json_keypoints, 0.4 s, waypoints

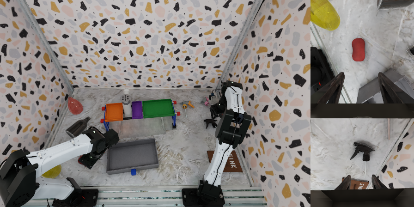R 401 -450 116, -2 0 -100, 28 -96 0, 50. L 169 251 96, 14 44 -89, 88 -47 -9, 70. Camera -128 -58 873, 64 -2 -77, -1 -100 1
{"right": {"points": [404.1, -449.3, 235.5, 391.6, -416.5, 115.6, 410.9, -483.2, 115.5]}, "left": {"points": [151.5, 198.5, 202.6, 208.5, 229.9, 92.1, 129.0, 271.9, 99.9]}}

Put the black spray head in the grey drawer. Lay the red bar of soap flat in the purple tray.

{"right": {"points": [409.3, -465.6, 214.9, 397.8, -431.9, 95.1, 418.5, -498.4, 94.7]}, "left": {"points": [143.4, 202.1, 189.8, 201.0, 238.7, 81.3, 120.5, 277.6, 88.8]}}
